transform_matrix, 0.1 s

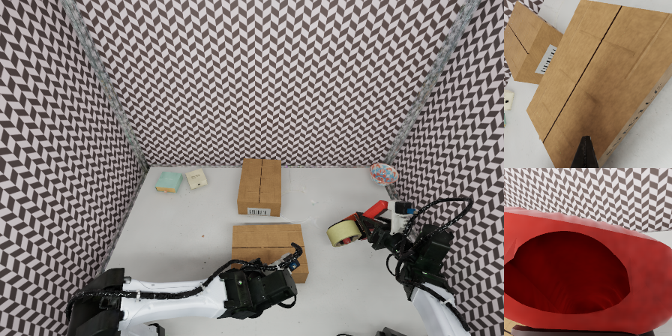R 325 -306 209, 88 40 -23, 33 -89 -31, 34. L 203 11 140, 73 -16 -67, -64 -53 -56, 0. Camera -91 28 856, 70 3 -72, 2 -100 -1
right matrix: 0.335 0.326 0.884 0.325 -0.200 -0.892 0.404 -0.306 0.921 -0.312 -0.234 0.209; gripper: 0.034
left matrix: 0.262 -0.636 0.725 0.203 -0.836 -0.526 -0.159 0.011 0.482 -0.565 -0.670 0.140; gripper: 0.000

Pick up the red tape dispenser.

right matrix: 0.388 0.340 0.857 0.318 -0.185 -0.882 0.434 -0.302 0.903 -0.327 -0.279 0.193; gripper: 0.000
left matrix: 0.262 -0.636 0.725 0.203 -0.836 -0.525 -0.158 0.012 0.481 -0.565 -0.670 0.140; gripper: 0.001
